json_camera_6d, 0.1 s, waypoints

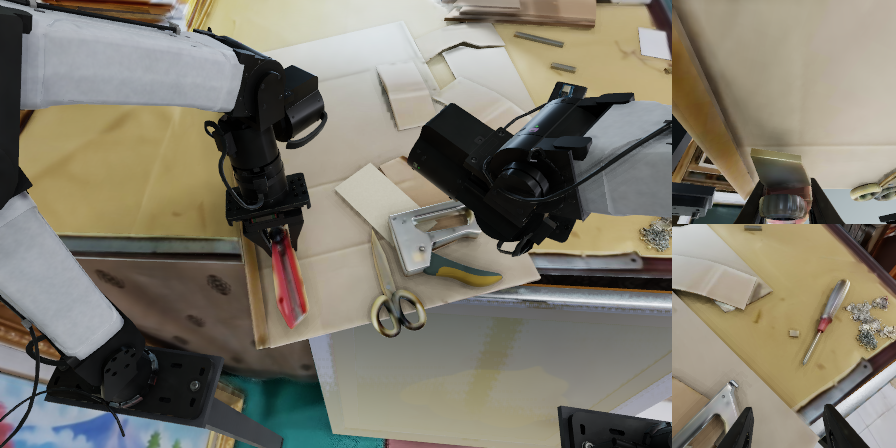R 244 -41 521, 52 -15 84, 82 37 -44, 50. L -75 29 590, 13 75 65, 97 -22 6, 30. Camera 562, -7 -52 -85
{"right": {"position": [0.244, -0.041, 0.521], "rotation": [0.250, -0.917, -0.312, 0.818, 0.372, -0.439], "gripper": 0.050}, "left": {"position": [-0.075, 0.029, 0.590], "rotation": [-0.188, -0.622, 0.760, 0.973, -0.221, 0.059], "gripper": 0.030}}

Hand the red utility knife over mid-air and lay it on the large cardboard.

{"right": {"position": [0.290, -0.049, 0.545], "rotation": [0.411, -0.853, -0.322, 0.724, 0.520, -0.453], "gripper": 0.050}, "left": {"position": [-0.079, 0.050, 0.612], "rotation": [-0.192, -0.596, 0.780, 0.972, -0.223, 0.069], "gripper": 0.000}}
